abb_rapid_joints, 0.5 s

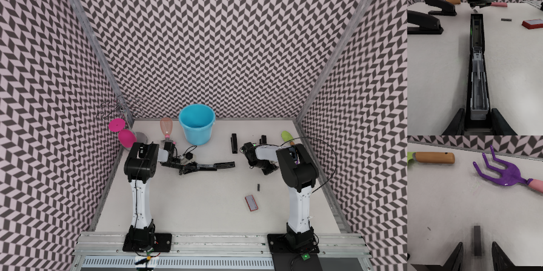R joints 19 121 72 -47 52 99, 365 -318 28, 19 -77 -61, -97 -24 0, 35. L joints -5 127 66 -14 67 75, 365 112 13, 0 -92 -38, -100 0 2, 31. Camera -120 53 885, 64 2 -77, 1 -100 -2
T_ROB_R: MoveAbsJ [19.2,121.3,71.5,-46.6,51.9,98.7], vmax, fine, tool0;
T_ROB_R: g_MoveTo 34.9;
T_ROB_L: MoveAbsJ [-5.3,127.4,66.0,-14.4,66.8,74.7], vmax, fine, tool0;
T_ROB_L: g_MoveTo 31.3;

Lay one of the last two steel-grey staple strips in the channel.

T_ROB_R: MoveAbsJ [18.6,122.8,69.4,-41.7,52.1,96.4], vmax, fine, tool0;
T_ROB_R: g_MoveTo 33.5;
T_ROB_L: g_MoveTo 18.8;
